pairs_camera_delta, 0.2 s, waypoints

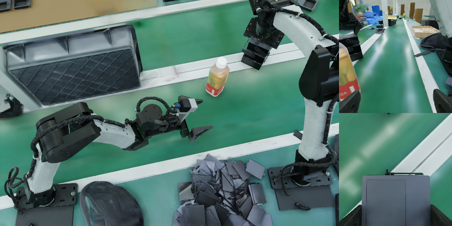R 351 -279 966, 29 3 96, 85 46 -27, 80. L 112 4 833, 96 -23 14, 27 86 -43, 93. Camera 884, -2 -43 -90

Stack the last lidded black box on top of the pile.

R: position x=+0 y=+1 z=+0 rotation rx=+0.1 ry=+0.0 rz=+0.0 grip=+14 | L: position x=+0 y=+0 z=+0 grip=+1
